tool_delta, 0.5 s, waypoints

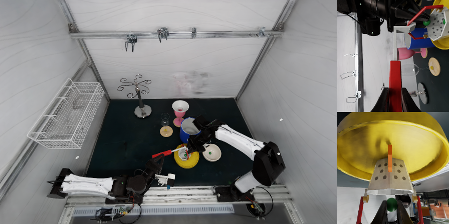R 111 753 333, -57 79 -22, 36 0 -93, 16. L -34 669 264, 55 7 83, -10 99 -2, 18. Camera 888, 0 77 64, 100 0 0

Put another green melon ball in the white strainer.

R502498503500501500515 L500500500500500500482
